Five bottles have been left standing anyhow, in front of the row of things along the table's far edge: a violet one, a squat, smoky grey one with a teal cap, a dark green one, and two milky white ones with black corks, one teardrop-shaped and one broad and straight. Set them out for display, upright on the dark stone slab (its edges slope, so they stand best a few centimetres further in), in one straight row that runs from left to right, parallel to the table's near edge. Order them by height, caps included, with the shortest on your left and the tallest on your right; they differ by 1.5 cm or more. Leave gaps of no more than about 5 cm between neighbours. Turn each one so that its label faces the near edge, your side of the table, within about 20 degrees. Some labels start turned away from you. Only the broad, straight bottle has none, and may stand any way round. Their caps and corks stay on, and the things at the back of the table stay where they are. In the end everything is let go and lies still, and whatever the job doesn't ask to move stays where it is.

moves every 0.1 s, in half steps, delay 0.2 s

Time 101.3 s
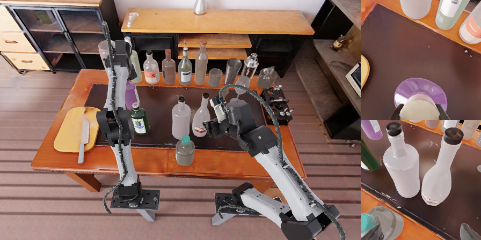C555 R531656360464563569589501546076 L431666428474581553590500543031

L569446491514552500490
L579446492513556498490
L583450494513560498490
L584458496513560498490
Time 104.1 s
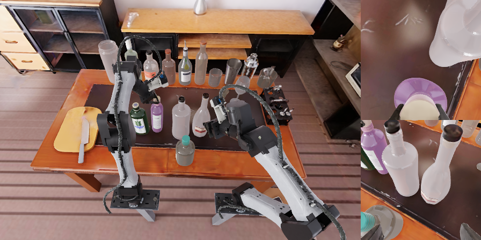C555 R532657360465563569589501545076 L473673397550585516533498406031

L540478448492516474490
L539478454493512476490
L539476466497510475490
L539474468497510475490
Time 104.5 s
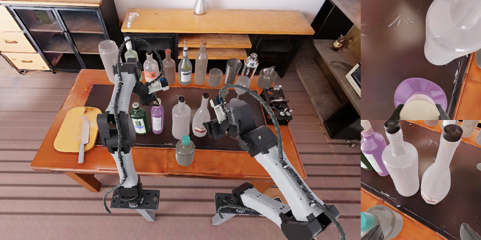C555 R532657360465563569589501545076 L474675395551585513528498404031

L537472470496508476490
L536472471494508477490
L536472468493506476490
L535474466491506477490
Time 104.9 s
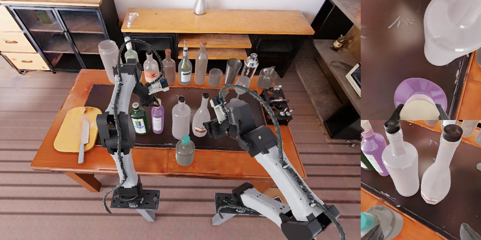C555 R532657360465563569589501545076 L474675396552584514526500404031

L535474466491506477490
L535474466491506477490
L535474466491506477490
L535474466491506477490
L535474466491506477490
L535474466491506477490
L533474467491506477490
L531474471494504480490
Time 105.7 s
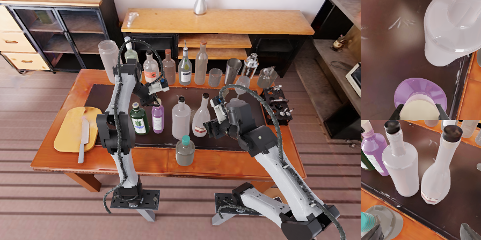C555 R532657360465563569589501545076 L475675395553584514526500403031

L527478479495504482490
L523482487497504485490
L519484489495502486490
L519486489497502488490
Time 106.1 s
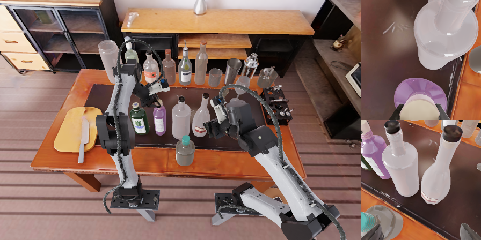C555 R532657360465563569589501545076 L476674393556582512525497403031

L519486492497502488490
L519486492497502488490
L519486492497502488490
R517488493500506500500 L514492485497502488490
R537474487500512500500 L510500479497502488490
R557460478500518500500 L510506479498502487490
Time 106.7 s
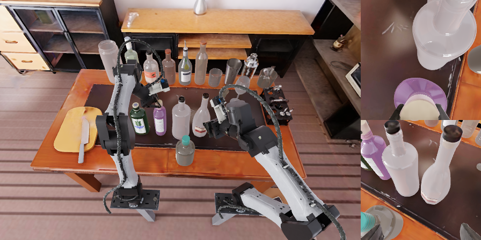C555 R532656360465563569589501545076 L476674392556582511525497403031

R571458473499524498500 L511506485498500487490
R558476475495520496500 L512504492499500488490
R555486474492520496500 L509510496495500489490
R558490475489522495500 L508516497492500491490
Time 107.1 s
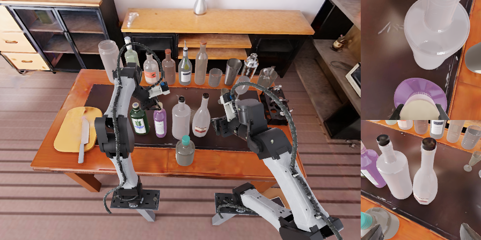C555 R540647357470559574593501537076 L476675390556582511524497403031

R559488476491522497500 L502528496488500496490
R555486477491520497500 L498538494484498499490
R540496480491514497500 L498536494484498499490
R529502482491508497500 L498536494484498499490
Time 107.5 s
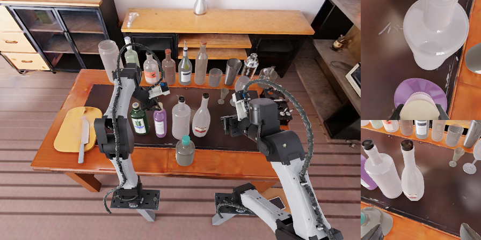C555 R549641354479560578597501525076 L477675389557581512524498403031

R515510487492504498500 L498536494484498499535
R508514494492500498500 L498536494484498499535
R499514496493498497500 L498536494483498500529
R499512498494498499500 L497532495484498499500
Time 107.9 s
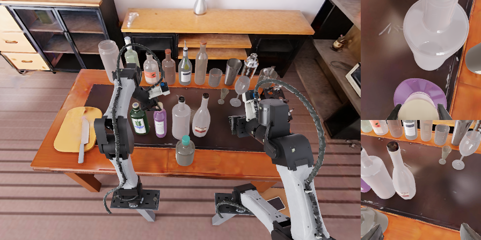C555 R553639352484560579598501520076 L477675389557581512524498403049

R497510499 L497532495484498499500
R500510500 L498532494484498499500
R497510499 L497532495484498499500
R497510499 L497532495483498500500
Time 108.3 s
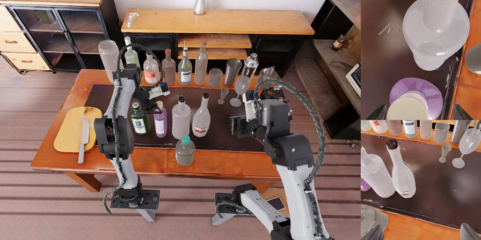C555 R554640351484561578598501519076 L477675389557581512524498403064

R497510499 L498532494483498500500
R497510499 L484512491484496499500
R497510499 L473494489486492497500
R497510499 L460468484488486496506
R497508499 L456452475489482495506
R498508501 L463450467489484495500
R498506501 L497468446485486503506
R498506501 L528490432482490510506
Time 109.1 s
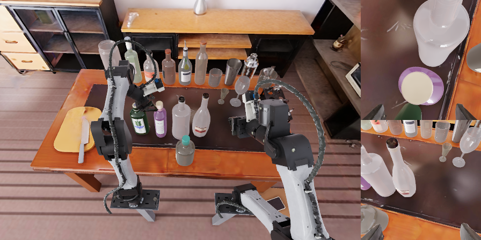C555 R554640351484561578598501520076 L471668389557580518530500405069

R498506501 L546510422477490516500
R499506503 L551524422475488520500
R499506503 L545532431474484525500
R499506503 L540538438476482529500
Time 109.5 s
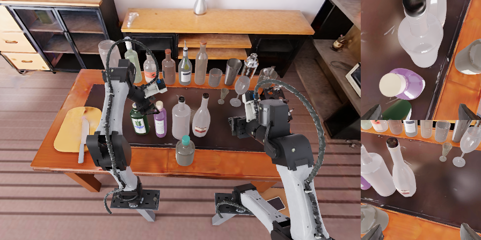C555 R554640351484561577598501520076 L478660377554582519531502405075

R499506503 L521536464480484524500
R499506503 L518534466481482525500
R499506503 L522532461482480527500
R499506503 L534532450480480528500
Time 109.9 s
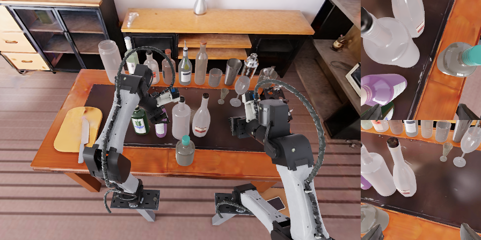C555 R553640351483561577598501520076 L485660367548586517532501405075

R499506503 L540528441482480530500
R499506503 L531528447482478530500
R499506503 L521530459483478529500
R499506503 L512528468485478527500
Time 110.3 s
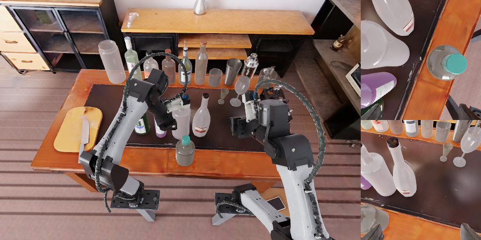C555 R553640351483561577598501520076 L495660356539591515534501406075

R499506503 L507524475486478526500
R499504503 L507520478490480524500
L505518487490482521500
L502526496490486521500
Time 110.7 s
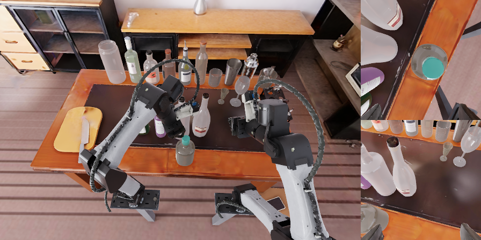C555 R553640351483562577598501520076 L499661350533594513537500407075

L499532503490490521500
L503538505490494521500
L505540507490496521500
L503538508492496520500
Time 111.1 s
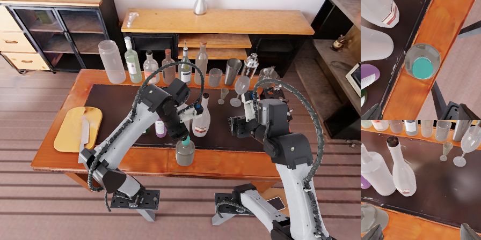C555 R553640351483562577598501520076 L501661347530595512539500408075

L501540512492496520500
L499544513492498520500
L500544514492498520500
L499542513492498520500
